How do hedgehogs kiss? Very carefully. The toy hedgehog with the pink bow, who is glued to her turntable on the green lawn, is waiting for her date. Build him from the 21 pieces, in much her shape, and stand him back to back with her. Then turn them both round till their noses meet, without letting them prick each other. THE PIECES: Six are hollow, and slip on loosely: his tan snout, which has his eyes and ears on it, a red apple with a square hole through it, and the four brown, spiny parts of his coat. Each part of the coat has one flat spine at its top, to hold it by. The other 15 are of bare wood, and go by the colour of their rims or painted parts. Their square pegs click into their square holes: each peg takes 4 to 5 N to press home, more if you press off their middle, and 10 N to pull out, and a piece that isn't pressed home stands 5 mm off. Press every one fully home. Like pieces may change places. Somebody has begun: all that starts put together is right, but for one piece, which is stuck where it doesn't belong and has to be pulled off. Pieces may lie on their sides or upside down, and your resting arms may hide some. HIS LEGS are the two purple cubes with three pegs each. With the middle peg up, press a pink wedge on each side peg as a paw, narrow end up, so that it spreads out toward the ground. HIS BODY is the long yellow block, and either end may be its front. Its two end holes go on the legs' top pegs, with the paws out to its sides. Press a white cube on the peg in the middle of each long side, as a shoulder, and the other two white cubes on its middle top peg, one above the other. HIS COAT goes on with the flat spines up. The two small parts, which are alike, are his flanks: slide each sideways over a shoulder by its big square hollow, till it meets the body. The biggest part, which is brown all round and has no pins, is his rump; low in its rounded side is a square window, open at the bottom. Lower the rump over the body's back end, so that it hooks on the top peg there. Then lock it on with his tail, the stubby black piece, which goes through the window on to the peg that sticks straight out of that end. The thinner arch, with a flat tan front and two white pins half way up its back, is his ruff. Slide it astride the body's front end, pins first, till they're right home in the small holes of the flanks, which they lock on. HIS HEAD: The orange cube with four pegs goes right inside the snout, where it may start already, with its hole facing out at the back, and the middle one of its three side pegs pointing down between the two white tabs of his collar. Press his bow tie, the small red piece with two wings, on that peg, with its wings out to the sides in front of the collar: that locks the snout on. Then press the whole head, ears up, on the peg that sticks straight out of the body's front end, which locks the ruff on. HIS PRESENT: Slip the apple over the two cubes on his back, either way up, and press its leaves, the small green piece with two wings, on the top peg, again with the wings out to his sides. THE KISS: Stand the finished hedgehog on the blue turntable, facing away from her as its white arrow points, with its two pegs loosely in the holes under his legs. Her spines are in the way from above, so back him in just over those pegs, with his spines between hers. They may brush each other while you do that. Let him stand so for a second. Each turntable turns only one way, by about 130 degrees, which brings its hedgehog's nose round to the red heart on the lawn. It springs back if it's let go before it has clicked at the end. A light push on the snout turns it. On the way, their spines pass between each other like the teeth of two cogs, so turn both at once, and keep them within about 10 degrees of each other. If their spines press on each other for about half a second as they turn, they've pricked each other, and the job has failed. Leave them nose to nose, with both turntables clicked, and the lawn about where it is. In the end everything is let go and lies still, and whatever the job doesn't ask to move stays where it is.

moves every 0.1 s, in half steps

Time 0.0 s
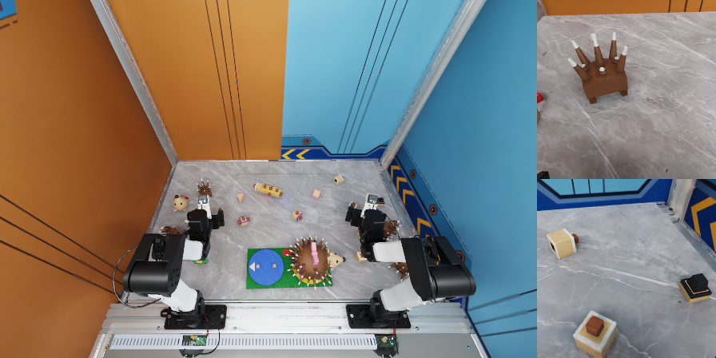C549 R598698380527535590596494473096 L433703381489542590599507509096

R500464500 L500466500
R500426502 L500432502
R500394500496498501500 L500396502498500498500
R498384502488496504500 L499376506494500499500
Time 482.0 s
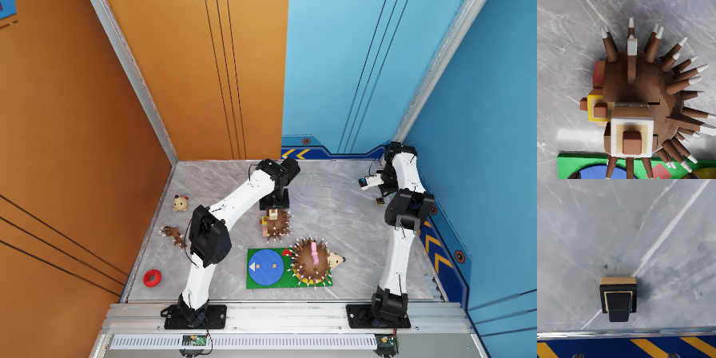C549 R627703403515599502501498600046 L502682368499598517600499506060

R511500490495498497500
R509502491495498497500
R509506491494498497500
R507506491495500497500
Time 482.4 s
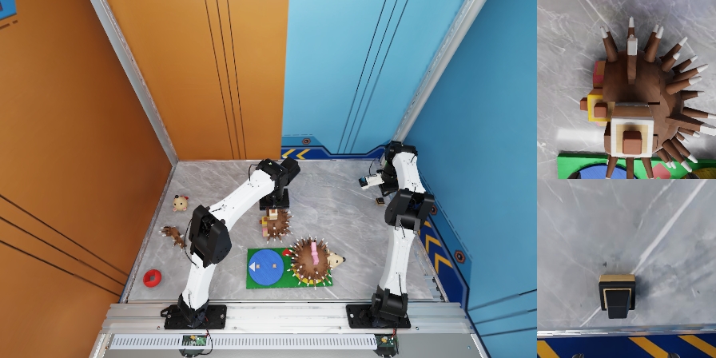C549 R627702404515599502501498600046 L502682368499598517600499506060

R507506491
R507506493
R507504493
R507504495
R507504495
R507504495
R509504495
R507504495
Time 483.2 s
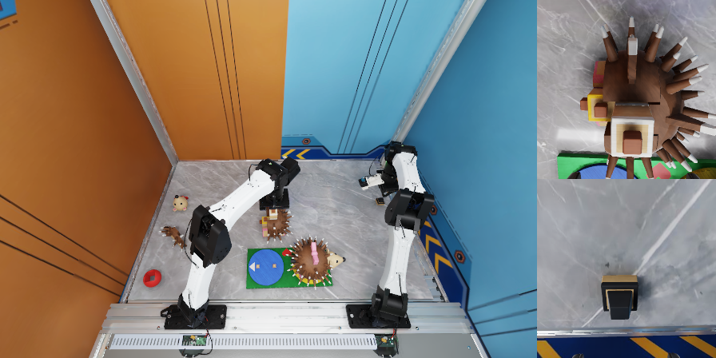C549 R627703403515599501501499600046 L502682368499598517600499506060

R507504495
R507504495
R507504495
R505504495
R505504495
R505504495
R505504495
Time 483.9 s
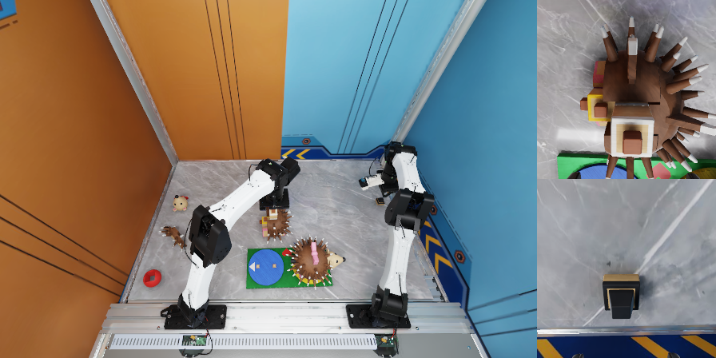C549 R627703403516599501501499600046 L502682368499598517600499506060

R505502495
R506500497
R506498499
R506498499
R506498499
R506498499
R504498499
R504498499
R504498499
R504498499
R510520499 L499522504
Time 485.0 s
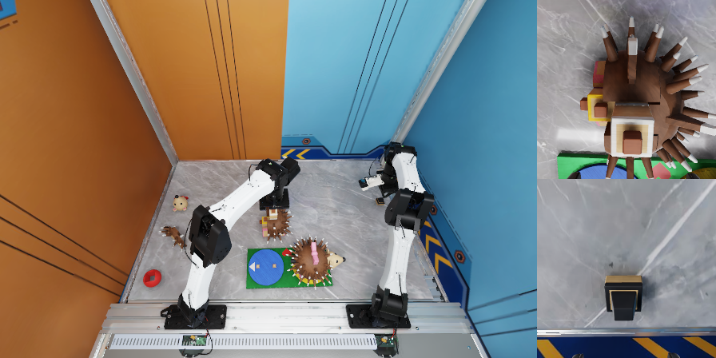C549 R628704403516599500501500600046 L502682368499598517600499506060

R514538498 L499538508
R516546498 L499552510
R517528508506500497500 L500548512
R518510514509500495500 L502538516
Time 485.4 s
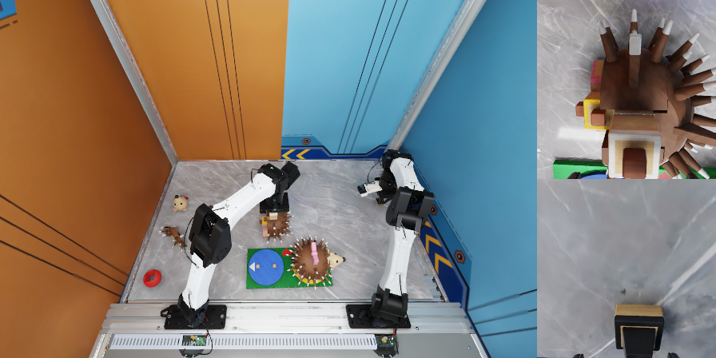C549 R629713401515599496501504600046 L502688368498599516600501506060

R514502514509498495500 L500532516
R511504509508498497500 L500528514
R511502507506500497500 L498528512
R511500509506500497500 L497528510
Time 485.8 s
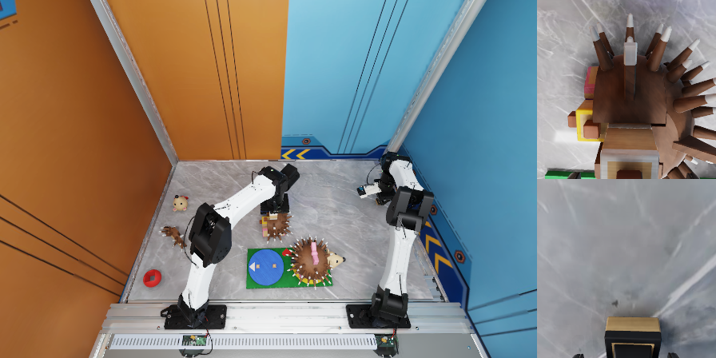C549 R629716401515599497500503600046 L503691369499599517600500507060

R511498507506500497500 L495528511
R511504505 L495530509
R508504501 L495524509
R508498503 L495522507
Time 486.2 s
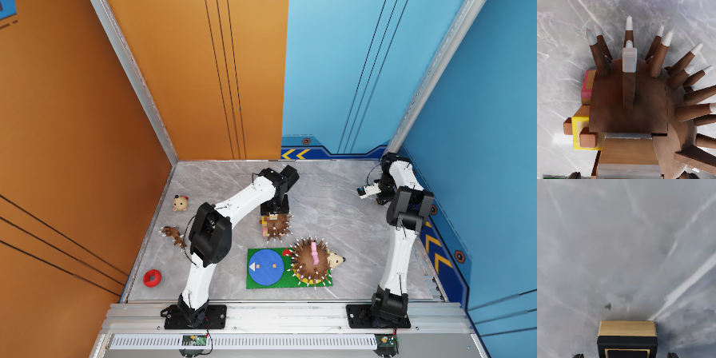C549 R630717402516599498501502600046 L503693370500598518600499507060

R506494501 L495518505
R506492501 L493518505
R506492499 L492516503
R506492499 L492516503
R506492499 L492516503
R506494499 L492516503
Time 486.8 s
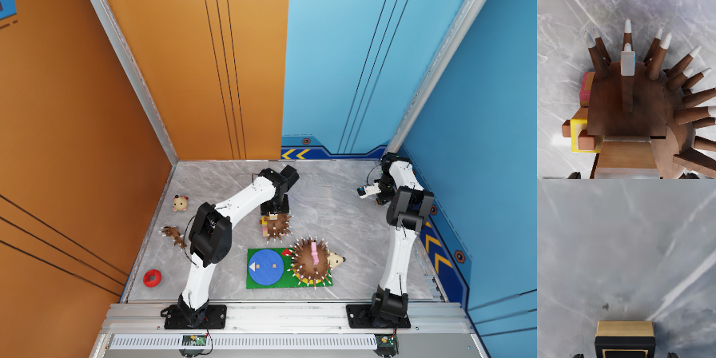C549 R630718402516599499500501600046 L503693370500598518600499507060

R506494499 L492516503
R506492499 L494514501
R506492499 L498510500
R504492499 L500504500
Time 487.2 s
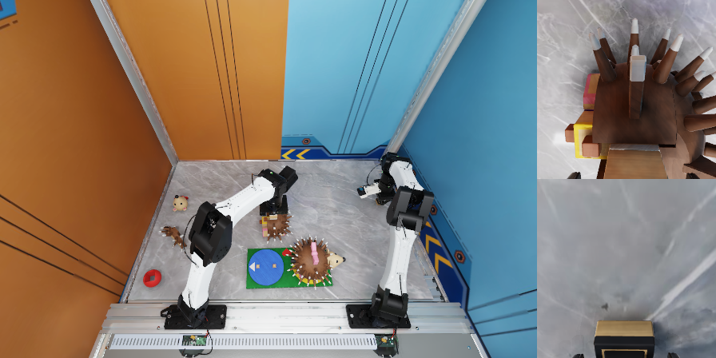C549 R630718402516599499500501600046 L502695370499598517600500507060

R506492499
R506492499
R506492499
R506492497
R508490497
R506490497
R506490499
R504490499
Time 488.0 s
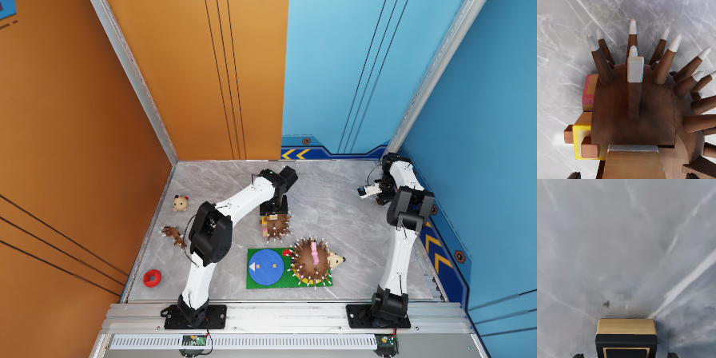C549 R631718402516599499501501600046 L502695370499598517600499507060

R504490499
R504490499
R504490499
R504490499
R504490499
R504490499
R502490500
R502490500
R500490500
R500492500
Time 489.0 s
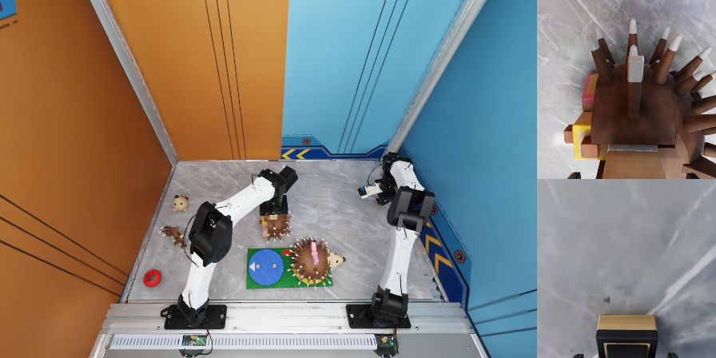C549 R631717402516599499500501600046 L502695370499598517600499507060

R500492500
R500494500
R500494500
R500494500
R500494500
R500494500
R500494500
R500494500
R500494500
R500494500502500500460 L500500500500500500460
R500494500502500500460 L500500500500500500460
R500494500502500500475 L500500500500500500460
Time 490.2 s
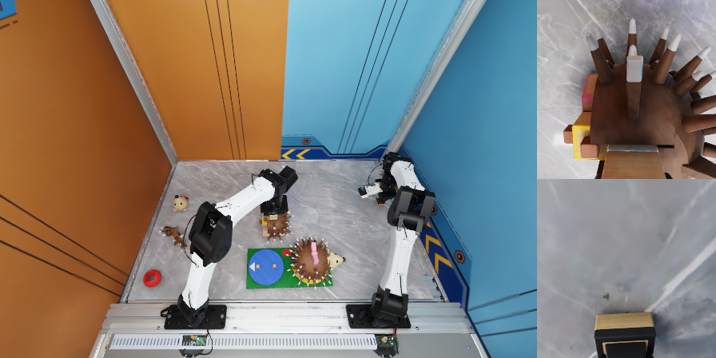C549 R631717402517599499500501600020 L502695370500598517600499506031

R500498500500500500482 L500500500500500502470
R500496500500500500482 L500500500500500502470
R500496500500500500482 L500500500500500500470
R495468497499500504490
R491442493497500508490
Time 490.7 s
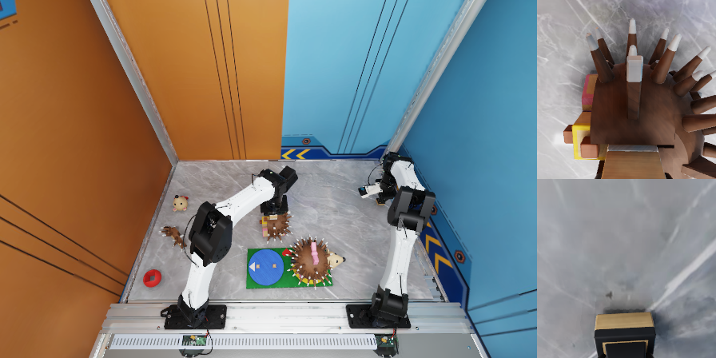C549 R631715402517599499500501600020 L502695370500598517600499506031

R464432487497500523490
R436446474493498537490
R433482467489498538490
R419492465489498540490
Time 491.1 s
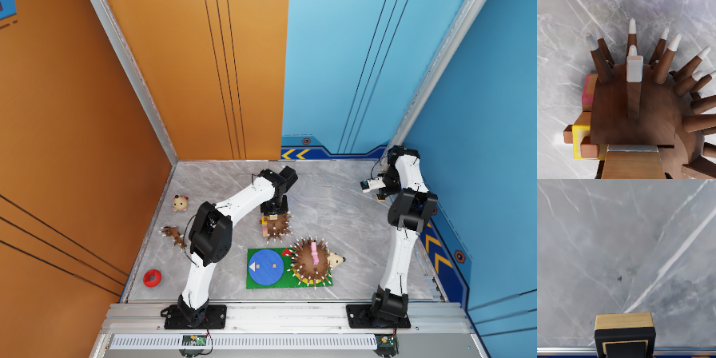C549 R627707401508600499500501600020 L502695370500598517600499506031

R407494470495498541490
R408494474497498539490
R400490479502500542490
R391492486506500544490
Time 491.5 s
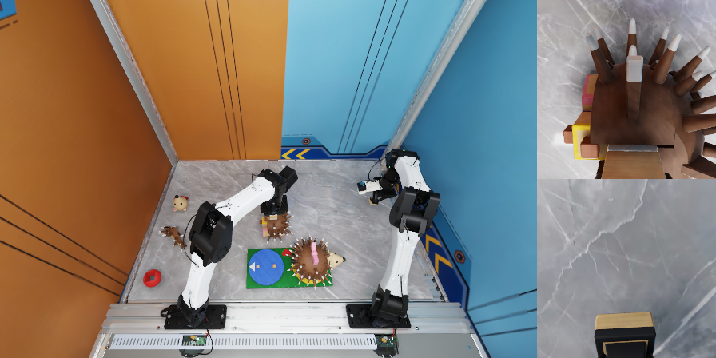C549 R618707395492600495499504600020 L502695370500598517600499506031

R400496489506500542490
R398496492506500542490
R396496494506502546490
R402498491504502544490
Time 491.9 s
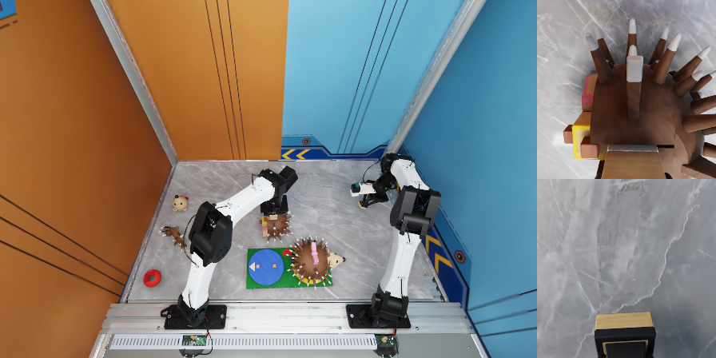C549 R604708391472596495497505600020 L502695370500598517600499506031

R396496490504504546490
R392494490504504548490
R398492490504504544490
R394490490504504546490
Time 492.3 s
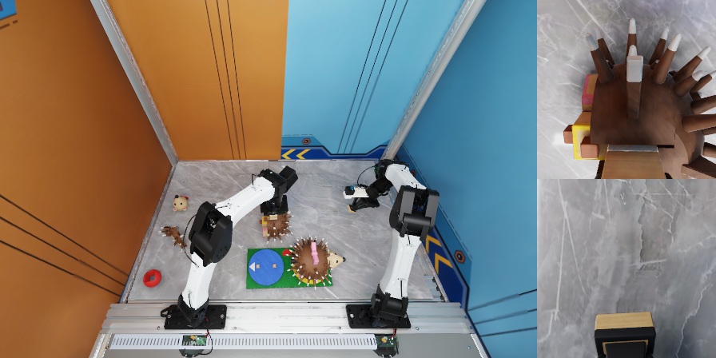C549 R591709387455589494496504600020 L502695370500598517600499506031

R392490490502504548490
R400488489502504546490
R398488490502504548490
R393486486503504550490
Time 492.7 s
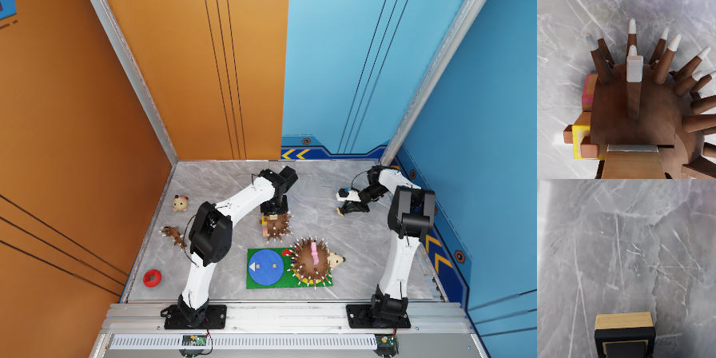C549 R579711383440580494495504600020 L502695370500598517600499506031

R400484489502504548490
R398482490502504548490
R396482490501504550490
R404482489500504548490
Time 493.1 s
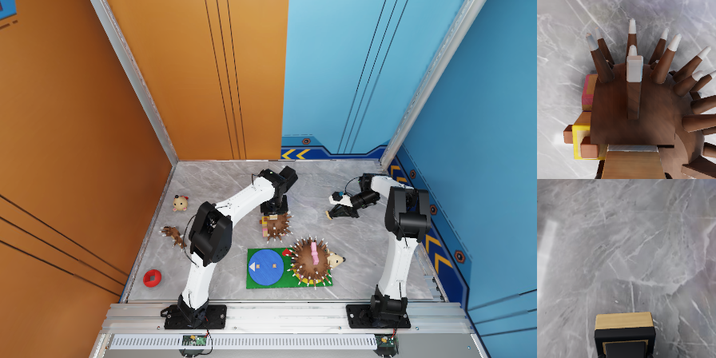C549 R565712379426567493493503600020 L502695370500598517600499506031

R400480489501504550490
R398480490501504552490
R406478491500504548490
R404476491499504551490
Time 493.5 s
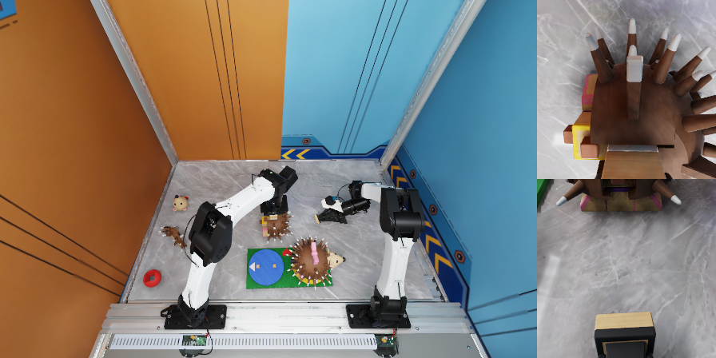C549 R554713376416554492492502600020 L502695370500598517600499506031

R402474491499504553490
R410474492499504551490
R412474494500504548490
R419470499502502548490
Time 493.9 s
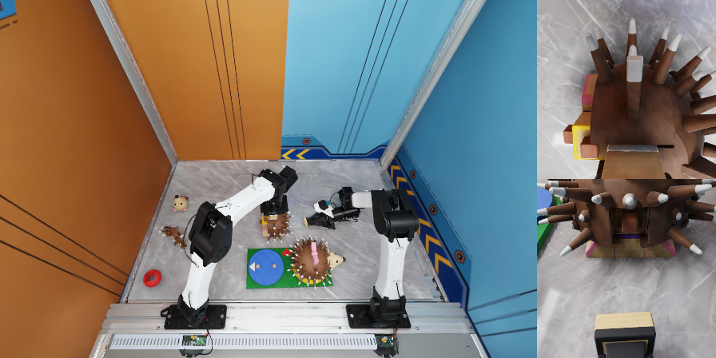C549 R540714371407537493493502600020 L502695370500598517600499506031

R438468504501502540490
R445468508501500536490
R448470505498498533490
R456474500498496529490
